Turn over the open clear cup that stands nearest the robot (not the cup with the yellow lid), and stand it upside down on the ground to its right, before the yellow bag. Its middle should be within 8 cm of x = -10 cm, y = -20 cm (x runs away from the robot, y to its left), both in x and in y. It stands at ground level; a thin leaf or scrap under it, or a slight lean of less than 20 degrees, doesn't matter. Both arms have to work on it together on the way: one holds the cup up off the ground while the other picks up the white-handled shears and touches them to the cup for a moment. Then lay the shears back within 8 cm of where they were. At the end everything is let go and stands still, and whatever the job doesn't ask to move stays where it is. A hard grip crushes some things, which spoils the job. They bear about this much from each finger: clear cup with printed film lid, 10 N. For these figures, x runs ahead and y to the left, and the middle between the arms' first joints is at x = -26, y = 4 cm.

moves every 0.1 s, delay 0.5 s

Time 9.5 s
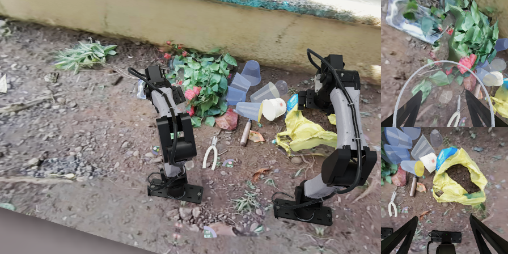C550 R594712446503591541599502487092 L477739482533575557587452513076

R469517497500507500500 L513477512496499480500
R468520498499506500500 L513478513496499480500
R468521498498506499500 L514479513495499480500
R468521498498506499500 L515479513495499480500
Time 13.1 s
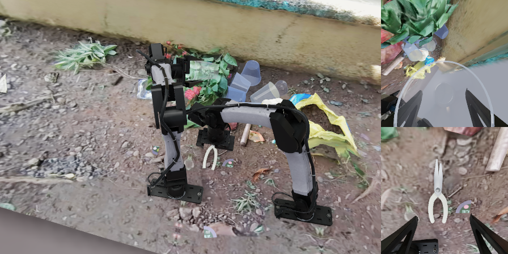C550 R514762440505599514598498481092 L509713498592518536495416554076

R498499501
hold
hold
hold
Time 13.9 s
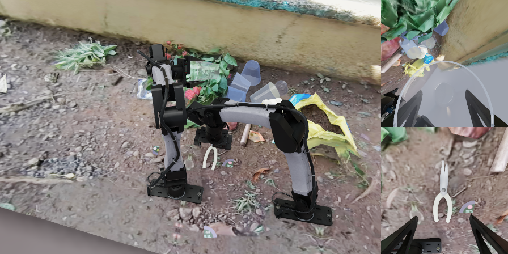C550 R511761441502599516598500482092 L510712497593515534493417555076

R508523493497502496495
R509521494497502496495
R508519495498501497495
R508519495498501497495
R510519494498500497495
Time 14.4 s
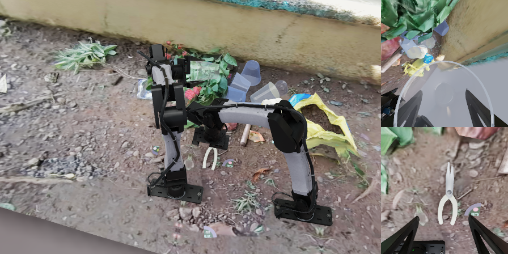C550 R509761442499598518598504481087 L510712497593515534493417555076

R509518494498500497495
R509517494498500497495
R509517494498500496495
R509516493498500496495
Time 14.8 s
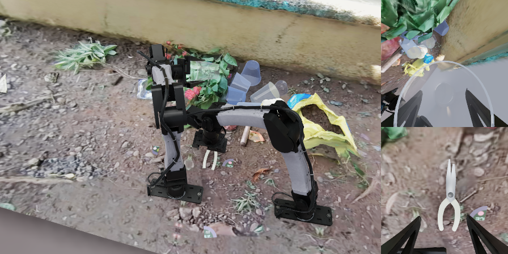C550 R508767442500598517598504479079 L510712497593515534493417555076

R509513494498500496500
R509510494498500497500
R509508495498500497500
R509508495498500497500
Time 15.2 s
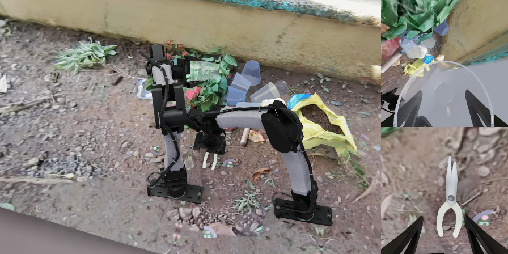C550 R508770442500598518598504479073 L510712497593515534493417555076

R510508495498500497500
R510508495498500497500
R507506496
R504503499
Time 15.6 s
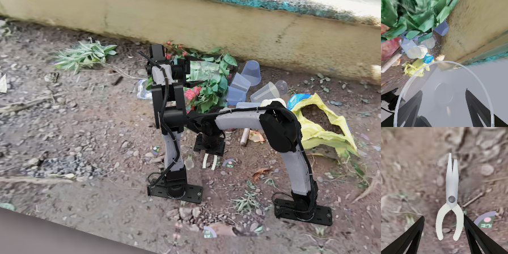C550 R508772442500599517598503479068 L510712497593515534493417555076

R502501500
hold
hold
hold
R501500500500501500495
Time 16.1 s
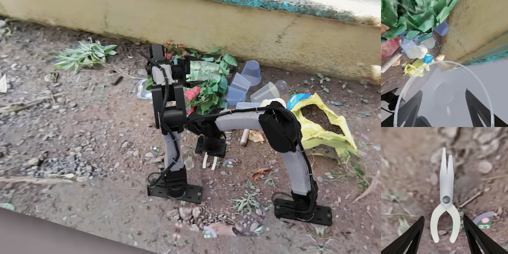C550 R510774440503599516598501479068 L510712497593515534493417555076

R501500500500500500495
R500500500500500500495
R500499501500500500495
R499499501500500500495
R499499501500500500495
R499499500500500500495
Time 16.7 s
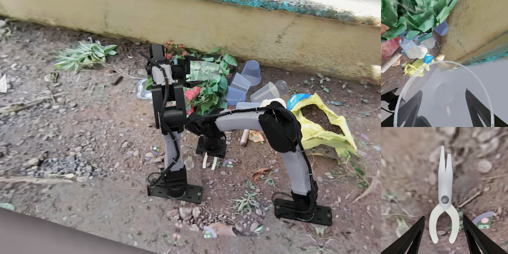C550 R510774440503599515598500479065 L510712497593515534493417555076

R499499501500500500495
R499499501500500500495
R499499501500500501495
R498499501501500501495
